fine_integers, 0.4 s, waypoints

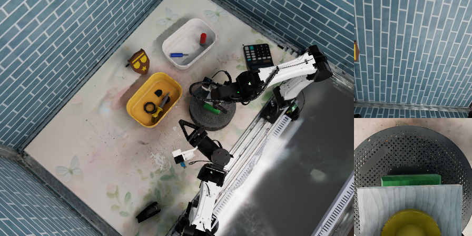R 204 -103 156, 34 4 -94, 17 -99 2, 69. L 235 101 297, 99 -8 7, -5 18 98, 90. Camera 72 344 1417, 17 -21 -96, -79 -62 0
20354,-10287,15617,-30710,-2702,-5366,6942,23465,10052,29665,10765,11817,10376,9047

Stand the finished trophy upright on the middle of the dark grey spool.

20644,-9939,15474,-30565,-2645,-5455,2800,23459,10052,29687,10767,11808,10366,9108
